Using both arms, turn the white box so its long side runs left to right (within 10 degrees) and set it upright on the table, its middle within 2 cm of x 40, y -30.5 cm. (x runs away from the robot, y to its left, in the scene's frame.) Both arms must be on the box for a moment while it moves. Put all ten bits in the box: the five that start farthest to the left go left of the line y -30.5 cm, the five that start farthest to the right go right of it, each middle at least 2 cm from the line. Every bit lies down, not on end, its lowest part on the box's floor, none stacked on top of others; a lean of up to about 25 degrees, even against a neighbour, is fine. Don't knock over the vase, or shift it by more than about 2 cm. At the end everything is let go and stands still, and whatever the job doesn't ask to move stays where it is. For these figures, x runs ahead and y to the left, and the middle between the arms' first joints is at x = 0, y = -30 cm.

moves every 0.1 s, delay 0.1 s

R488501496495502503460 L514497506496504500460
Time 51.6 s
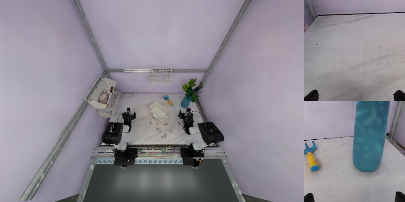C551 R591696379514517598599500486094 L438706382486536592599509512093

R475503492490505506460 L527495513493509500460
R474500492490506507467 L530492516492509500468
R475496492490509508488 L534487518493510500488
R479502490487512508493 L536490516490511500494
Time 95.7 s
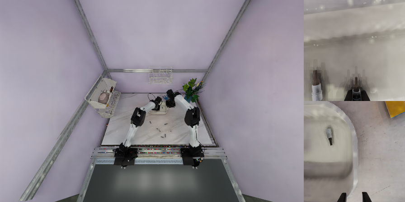C551 R548700398489598519599511500019 L515725407509593536599497485010

L488496518506495503490
L489496516506495503490
L490496512504496503490
L493496507503497502490
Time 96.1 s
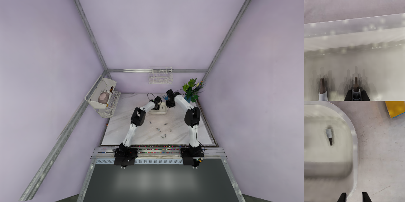C551 R548700398489598519599511500019 L513725410507591540599498487010

L496497504502498502490
L497497503
L498497502
L499497501
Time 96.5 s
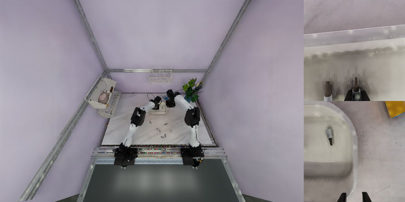C551 R548700398489598519599511500019 L512725411505591541599500488010

L499497500
L500497500
L501497500
L501497500
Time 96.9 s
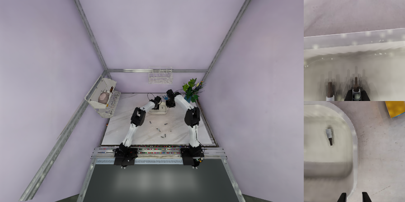C551 R548700398489598519599511500019 L511725412504591542599501489010

L501497499
L501497500
L502497500
L502497500
L502497500
L502498500
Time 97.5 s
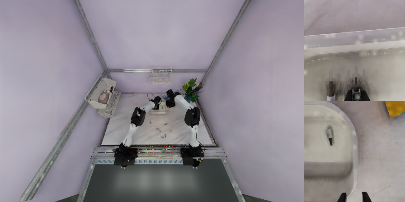C551 R548700398489598519599511500019 L511725411503591541599501489010

L502498500
R500500500500500500523 L502498501501500499514
R500500501500500500523 L502498500500500499512
R500500501500500500513 L501483497500500499510
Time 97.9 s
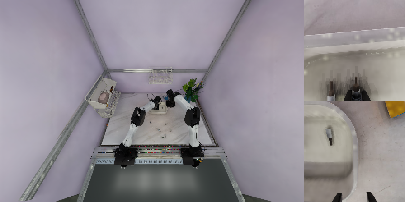C551 R548700398489598519599511500035 L511725411503591541599501489016

L501469493
L501462492
L500451490
L498440489501500498500
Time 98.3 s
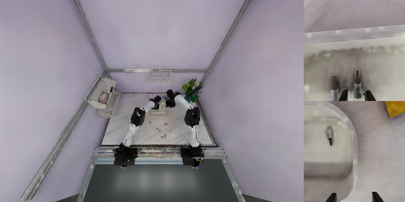C551 R549700398489598519599511500041 L511722410502592540599502490021

L498435487500500497500
L488443485498500496500
L478456482494499496500
L469473481491499496500
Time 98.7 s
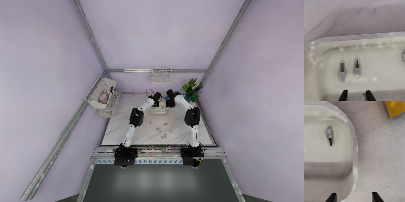C551 R549700398489598519599511500041 L510707409504591540600500490021

L464484484489499496500
L474491487492500497500
L479494486492501497500
L484494485492502496500
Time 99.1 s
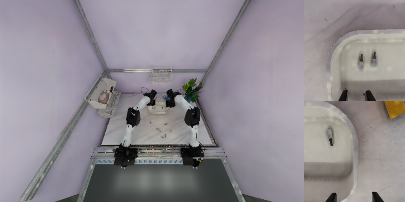C551 R548700398489597520599511500041 L498704408505594533600496496021

L489492486494503496500
R500502500 L488490488494503496500
R500502500 L487489489495502496500
R500502500 L488489490495502496500
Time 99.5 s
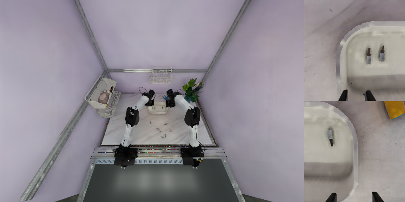C551 R548700399489597520599511500041 L495705406507596527600494497021

L492488491496502496500
L494487491497502496500
L494487492497502496500
L493486493497501495500
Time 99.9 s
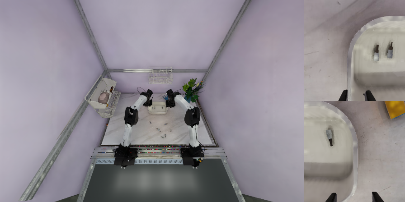C551 R548700399489597519599511500041 L491706405508597522600492499021

L493486494497501495500
L496486495498502496500
L499486495499503497500
L502489494500503498500
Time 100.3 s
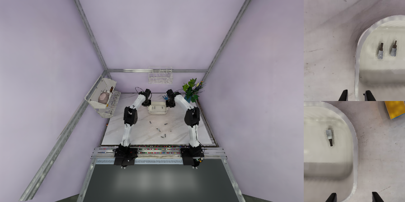C551 R548700399489597519599511500041 L488705405510598519599489501021

L502491494500503498500
L502491495500503498500
L502491495500503498500
L501491495
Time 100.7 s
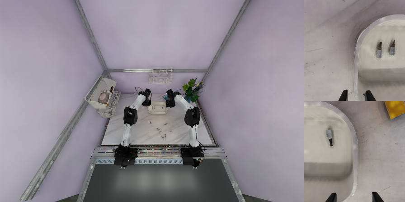C551 R548700399489597519599511500041 L489705405511598519599489500021

L500492496
L500494497
L499498498
L499503499
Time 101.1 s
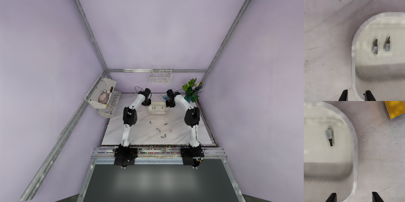C551 R548700399489597519599511500041 L489702404513597520599487497021

L499505499
L499504500
L500503500
L500502501
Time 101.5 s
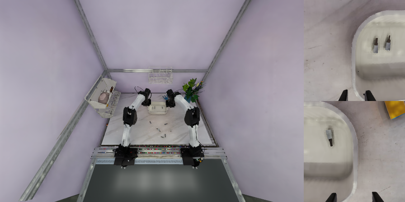C551 R548700399489597519599511500041 L489702403513597519599487497021

L500502501
L500502501
L500502501
L500502501
R500509502 L500511503500499500520
R499517504 L501519505500498500520
R498524506501499500500 L501526507500498500511
R498528505 L502526508
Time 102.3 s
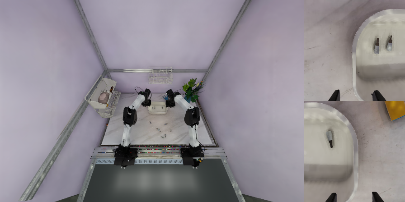C551 R548702399489597520599511500041 L489704403513597519599487497040

R499523504 L502522509
R498518504 L502523508
R498514504 L502523507
R499514503 L502523506
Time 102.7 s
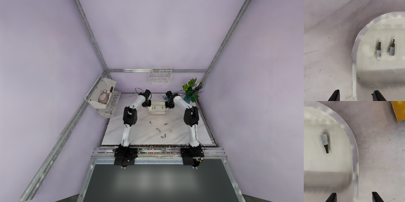C551 R548707400489597520599511500041 L489708405513597520599487497041

R499514502 L501521505
R499515501 L501520504
R499515500 L501520504
R499516500 L502521504
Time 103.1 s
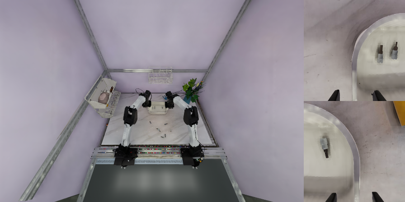C551 R547710402489597521599512500041 L490710406513597520599487497041

R500514499 L501521504
R500512499 L501519503
R500509498 L501516502
R500507498 L500513502
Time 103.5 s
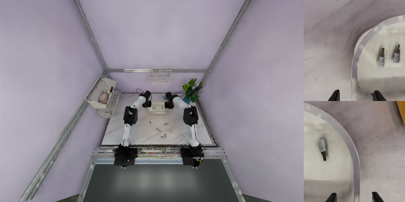C551 R547712402489597521599512500041 L490713406513597520599487497041

R500507498 L500513501
R500507497 L500513501
R500506497 L500512500
R500504498 L500508500
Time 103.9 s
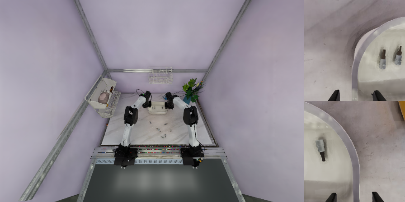C551 R547713402489597520599512500041 L490715407513597520599487498041

L500503500
hold
hold
hold
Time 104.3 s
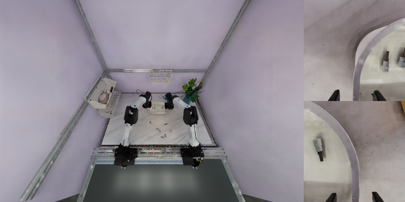C551 R547714401489597520599511500041 L490716407513597519599487499041

hold
R500499500500500500460 L500499500500500500460
R500499500500500500460 L500499500499500500460
R500499500500500500481 L500499500500500500482
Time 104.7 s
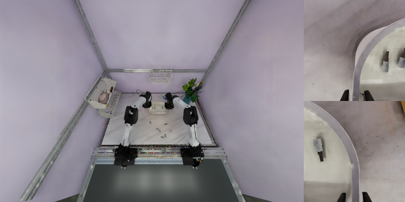C551 R548714402488597520599512500013 L490716407513597519599487499012

R501499499500500499495 L501499500500501500494
R502499499500499499495 L500498500500501501494
R502499499500499499495 L501499500500501501494
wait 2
R502493499 L500492500
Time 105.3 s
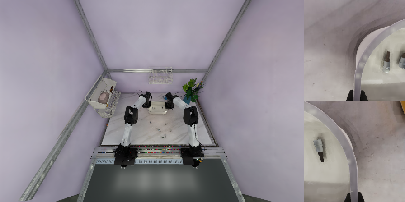C551 R548714402487597520599513499006 L490716407513597519599487500006

R502487499 L500486500
R502482490 L500481491
R502476482 L500476482
R502477469 L500477469
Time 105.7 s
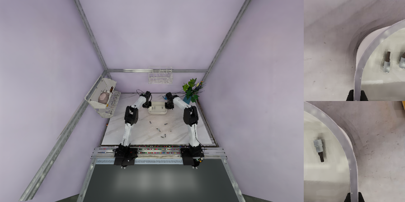C551 R548714401487597519599514499006 L490716406512598517599487500006

R502476460502499498495 L500475461
R501477468503499499495 L499475469504500500494
R500482477505499499495 L498480479506501500494
R501488484506499499495 L498485485507501500494
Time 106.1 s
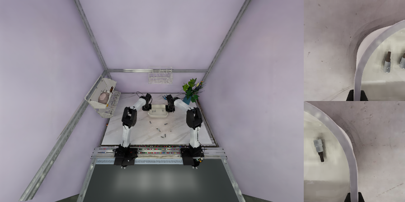C551 R548711388488598515599513498006 L490715394513598513599487500006

R501491484506499499495 L498488485507500500494
R501489488506499499495 L499486489507500500494
R501490495506499499495 L498487496507500500494
R501493500506499499495 L498490501507500500494
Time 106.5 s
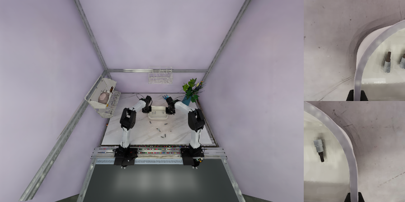C551 R548713382488598515599513497006 L490716388513598513599487500006

R501495503506499499495 L498493503507500500494
R501495503505499499495 L498493503506500500494
R501497502504499498495 L498495502505500500494
R501500501503499498495 L499498502505500500494
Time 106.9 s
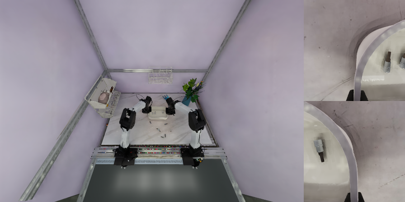C551 R548713382487598518599513498006 L490716388513598515599487500006

R502501501503499498495 L499500501504500500494
R502501500 L499499501504500500494
R502500498 L499499500503501500494
R502499498
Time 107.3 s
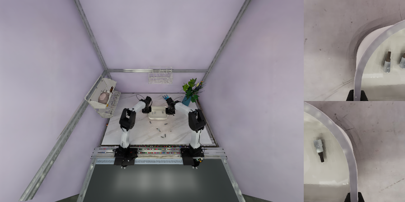C551 R548714383487597519599514498006 L490716388512598517599487500006

R502499497
R502499497
R502499497
R502499497
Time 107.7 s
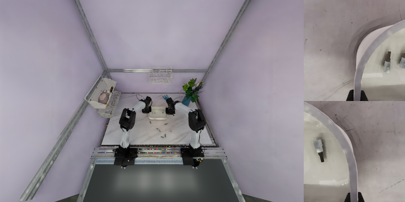C551 R548714383487597520599514498006 L490716388513598518599487500006

R503499497
R502500498
R502500498
R502500498
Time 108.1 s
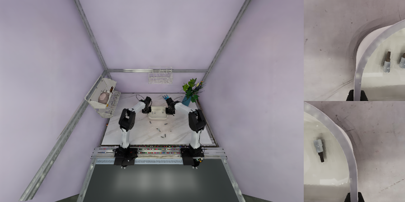C551 R548714383487597521599513499006 L490716388513597519599487500006

R502500498
R502500499
R502500499
R502500499
R502500499
R502500499
R502500499
R502500499
R502500499500499499533 L500499500500500500532
R502500499500499499533 L499499500500500500532
R499499501500501502523 L499499500500499500522
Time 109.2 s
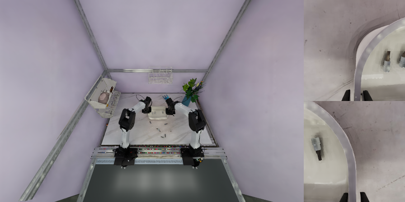C551 R549715381492598519600508501026 L490716388513597519599488497026

R492495507502503507500 L500498500500497499500
R491495507502503507500 L501498500499496499500
R491495507502503507500 L501498500499496498500
R491480507502503507500 L501497501500496498500
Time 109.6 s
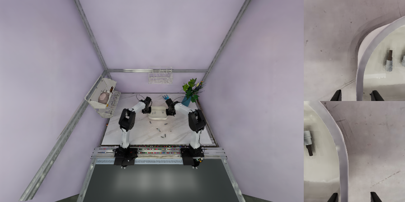C551 R550715381494598518600506502038 L489717388512598518599489496037

R492465506501502506500 L502495502500497498500
R493458506502502505500 L502494502
R497452497502503503500 L502493502
R501454485500504501500 L502491503
